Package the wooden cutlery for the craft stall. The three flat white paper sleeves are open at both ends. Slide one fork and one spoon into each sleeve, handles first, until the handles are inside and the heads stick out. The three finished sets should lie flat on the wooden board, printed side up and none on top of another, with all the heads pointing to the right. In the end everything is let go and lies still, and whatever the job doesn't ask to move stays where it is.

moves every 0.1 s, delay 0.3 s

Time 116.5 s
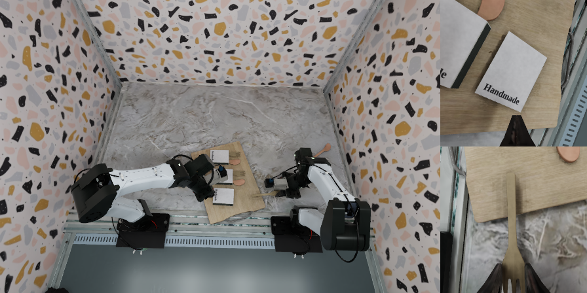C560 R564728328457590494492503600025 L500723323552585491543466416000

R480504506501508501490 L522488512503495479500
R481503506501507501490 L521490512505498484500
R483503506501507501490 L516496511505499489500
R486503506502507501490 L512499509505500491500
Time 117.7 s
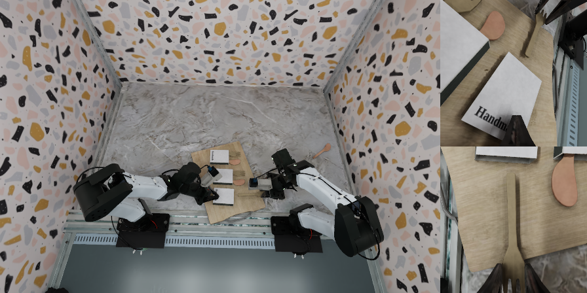C560 R551730328457590495497504600025 L505728324580560494537445425000

R499503504502503501490 L496506504502498503500
R499502503 L496506504501498503500
R499501502 L496506503501498503500
L496506503501498503500
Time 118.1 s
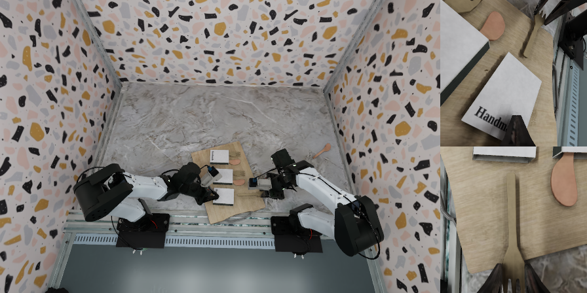C560 R550730328458590496498504600025 L506728324580560494536445425000

L496506503501498503500
L496506503501498503500
L496506503501498503500
L496506503501498503500
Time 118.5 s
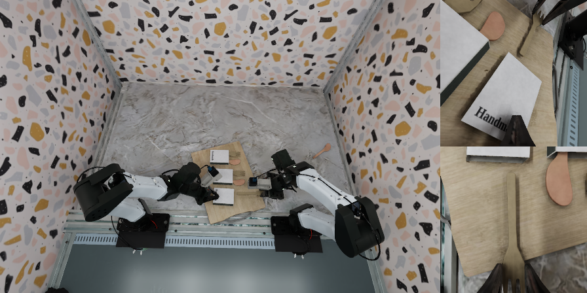C560 R550730329457590498500502600025 L506728324580560494536445425000

R498498500500499501490 L496506503501498503500
R495497500500499502490 L496506503501498503500
R494496500500499503490 L496506503501498503500
R492496500 L496506503501498503500
R491495501 L496506503501498503500
R492495501 L496506503501498503500
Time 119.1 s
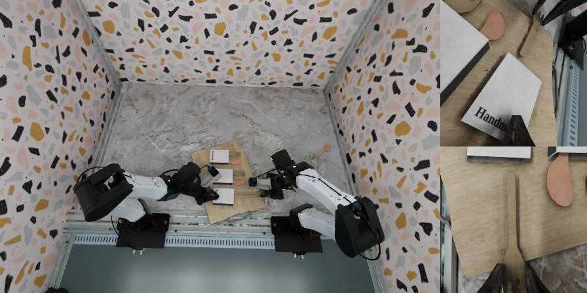C560 R550730329457590498499502600025 L506728324580560494536445425000

R494495502 L496506503501498503500
R496496502 L495506503501498503500
R496496502 L496506503501498503500
R496496502 L496506503501498503500
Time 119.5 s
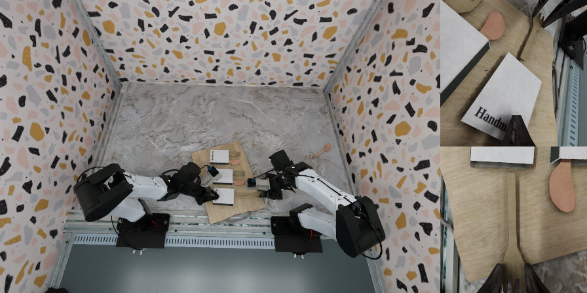C560 R549730328457590497499503600025 L506728324580560494536445425000

R496496502 L496506503501498503500
R496496502 L496506503501498503500
R496496502 L496506503501498503500
R497496502 L495506503501498503500
R498497502 L495506503501498503500
R499498502 L496506503501498503500
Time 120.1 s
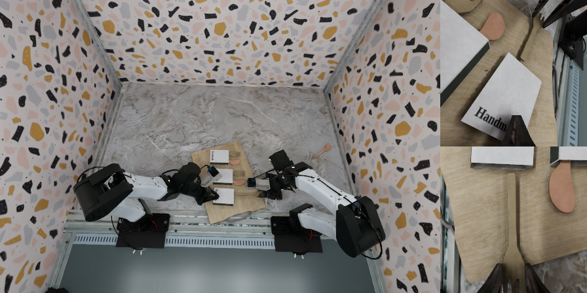C560 R548730328456590497499503600025 L506728324580560494536445425000

L496506503501498503500
L495506503501498503500
L495506503501498503500
L496506503501498503500
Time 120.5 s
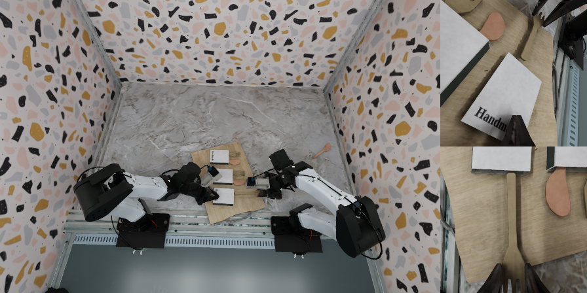C560 R548729329455589497499503600025 L506728324580560494536445425000

R501502498500502499490 L496506503501498503500
R501503497500503497490 L496506503501498503500
R501504496500503497490 L495506503501498503500
R503505496500504496490 L495506503501498503500
R504505498501504496490 L495506503501498503500
R505506498501503496490 L496506503501498503500
R506506498500502496490 L496506503501498503500
R506506498500501497490 L496506503501498503500
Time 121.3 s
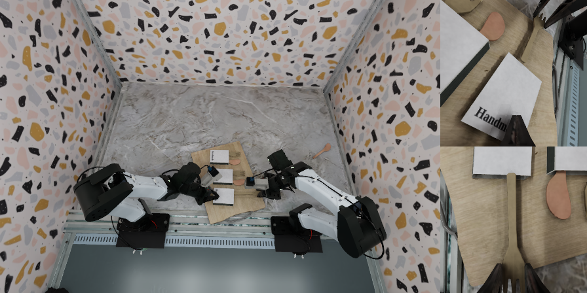C560 R546729328455589497501503600025 L506728324580560494536445425000

R506506497500501497490 L495506503501498503500
R505506497 L495506503501498503500
R504504498 L495506503501498503500
R502502499 L495506503501498503500
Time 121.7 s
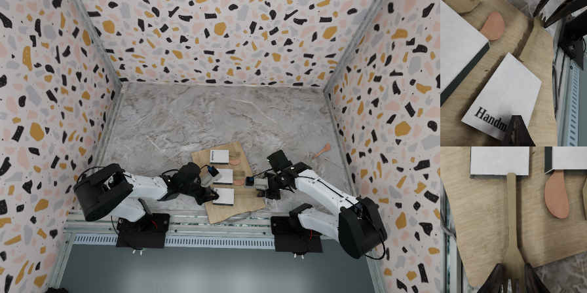C560 R547729328456590498502503600025 L506728324580560494536445425000

L496506503501498503500
L496506503501498503500
L495506503501498503500
L495506503501498503500
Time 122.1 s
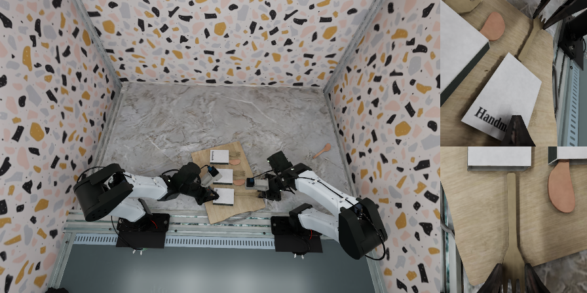C560 R548730328458591499503503600025 L506728324580560494536445425000

R498500500 L496506503501498503500
R496499500 L495506503501498503500
R494499500 L495506503501498503500
R493499501 L495506503501498503500
R491499502 L495506503501498503500
R490499503 L495506503501498503500
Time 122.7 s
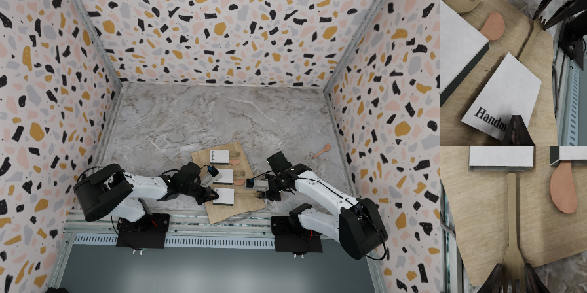C560 R547730327458591498503503600025 L506728324580560494536445425000

R490499504 L495506503501498503500
R490498505 L495506503501498503500
R489498506 L495506503501498503500
R488497506 L496506503501498503500
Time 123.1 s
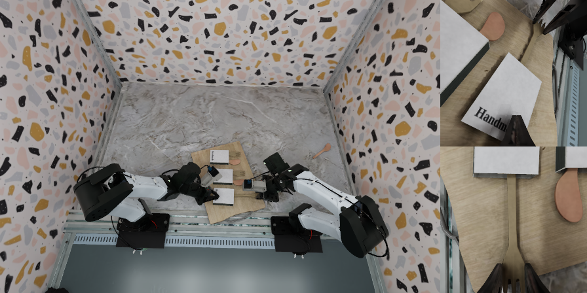C560 R545731326458591497502504600025 L506728324580560494536445425000

R488497507 L496506503501498503500
R488496507 L495506503501498503500
R488496507 L495506503501498503500
R487496507 L495506503501498503500
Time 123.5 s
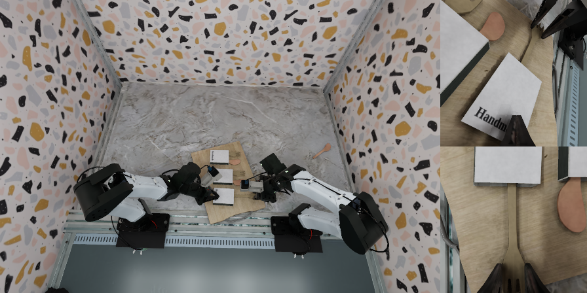C560 R543731326458591497502504600025 L506728324580560494536445425000

R487496508 L495506503501498503500
R486496508 L495506503501498503500
R486496508 L496506503501498503500
R500500500500500500490 L495506503501498503500
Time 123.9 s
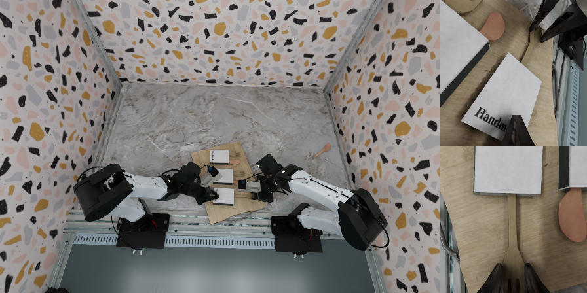C560 R540731326459591497502504600025 L506728324580560494536445425000

R500500500 L495506503501498503500
L495506503501498503500
L496506503501498503500
L495506503501498503500
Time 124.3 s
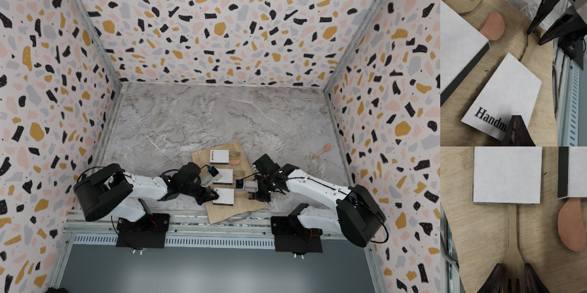C560 R538731326459591497502504600025 L506728324580560494536445425000

R499499501 L495506503501498503500
R498498501 L495506503501498503500
R495497503 L495506503501498503500
R492496504501500500490 L495506503501498503500
R491496504 L495506503501498503500
R489496505 L495506503501498503500
R488496508 L496506503501498503500
R487496509503501500490 L495506503501498503500
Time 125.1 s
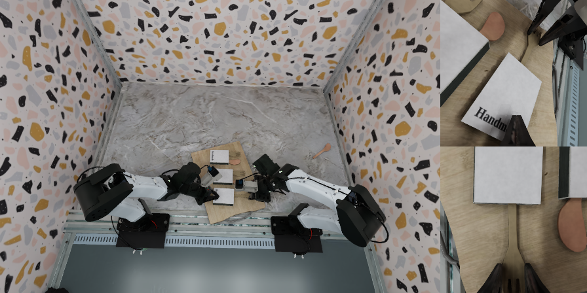C560 R538731326459591497502505600025 L506728324580560494536445425000

R486496509503501501490 L495506503501498503500
R488496509503501501490 L495506503501498503500
R488496509 L496506503501498503500
R486496508 L495506503501498503500
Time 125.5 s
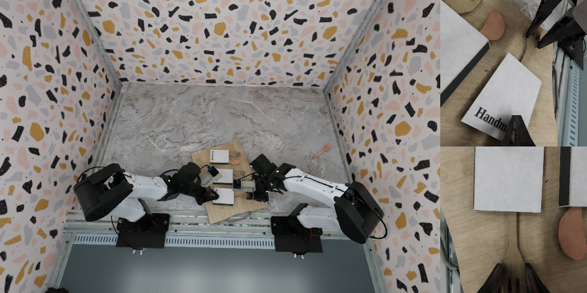C560 R536731326460592496501504600025 L506728324580560494536445425000

R484496508 L495506503501498503500
R484496508 L495506503501498503500
R485496508 L495506503501498503500
R485496507 L495506503501498503500
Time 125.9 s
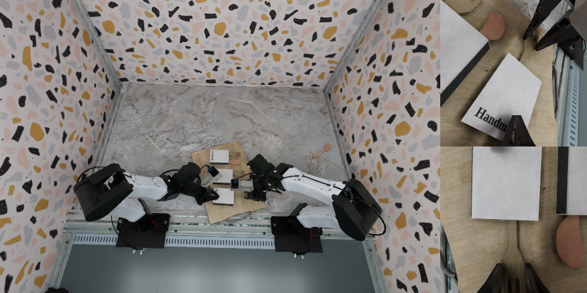C560 R534731327460592497502504600025 L506728324580560494536445425000

R485496507 L495506503501498503500
R484495507 L495506503501498503500
R483495507 L495506503501498503500
R486496506 L495506503501498503500
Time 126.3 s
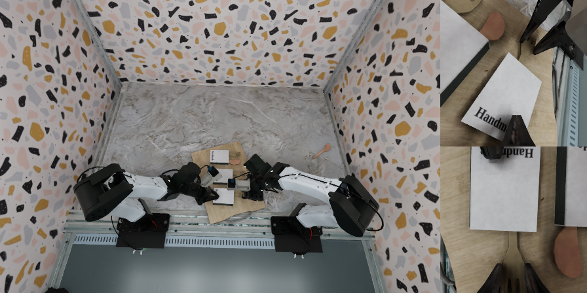C560 R531731327460592497502504600025 L506728324580560494536445425000

R489496506 L495506503501498503500
R492496506 L495506503501498503500
R493496506 L495506503501498503500
R493496506 L495506503501498503500
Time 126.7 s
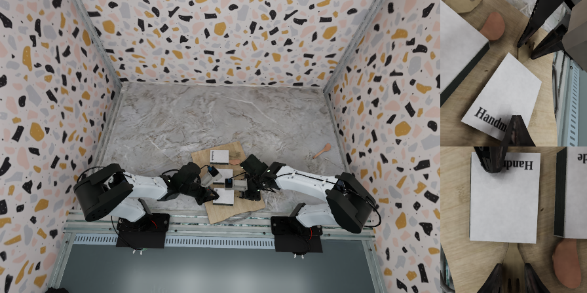C560 R529731328460592497502504600025 L506728324580560494536445425000

R493496505 L495506503501498503500
R495496504 L495506503501498503500
R496497503 L495506503501498503500
R497497502 L495506503501498503500
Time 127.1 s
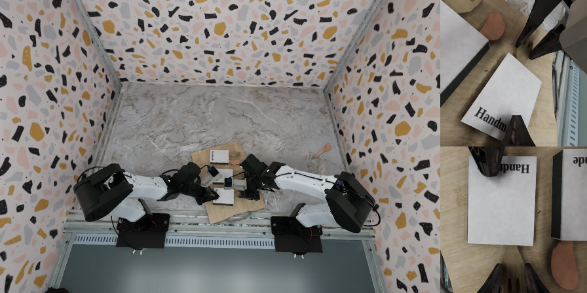C560 R528731328460592498502503600025 L506728324580560494536445425000

R497497502 L496506503501498503500
R497497502 L496506503501498503500
R497497502 L496506503501498503500
R497498502 L496506503501498503500
R497498502 L496506503501498503500
R498498501 L496506503501498503500
R498498501 L496506503501498503500
R498498501 L496506503501498503500
R498498501 L496506503501498503500
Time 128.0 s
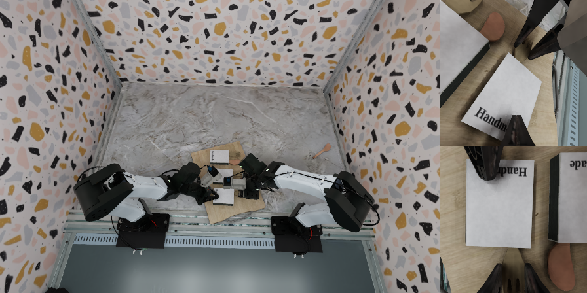C560 R527731329461592499502503600025 L506728324580560495536445425000

R498498501 L496506503501498503500
R498498501 L496506503501498503500
R498498501 L496506503501498503500
R498498501 L496506503501498503500
R498498501 L496506503501498503500
R498499501 L496506503501498503500
R498499501 L496506503501498503500
R498499501 L496506503501498503500
R498499501500500501514 L496506503501498503500
R499499501500500501507 L496506503501498503500
R500499500500500500505 L496506503501498503500
R509506494497500496500 L496506503501498503500
R513505491496500494500 L496506503501498503500
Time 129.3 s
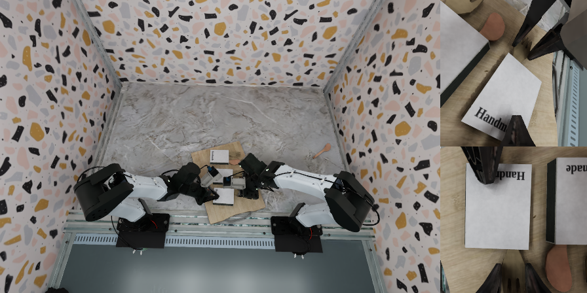C560 R526729330458591500502501600030 L506728324580560495536445425000

R513501491496500494500 L496506503501498503500
R513492493497500495500 L496506503501498503500
R511482497498500496500 L496506503501498503500
R520476503499505497500 L496506503501498503500
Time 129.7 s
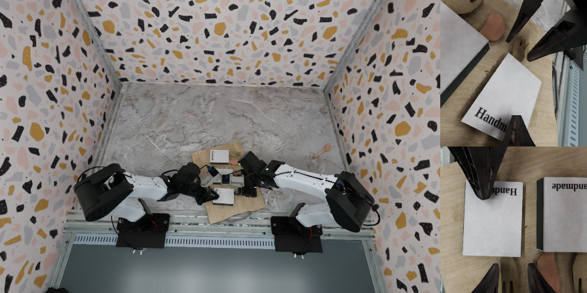C560 R524728331456590502502499600032 L506728324580560495536445425000

R530475508498511497500 L496506503500498503500
R548483515498522496512 L496506503501498503500
R559490520497530495512 L496506503501498503500
R567498524497537495508 L496506503500498503500
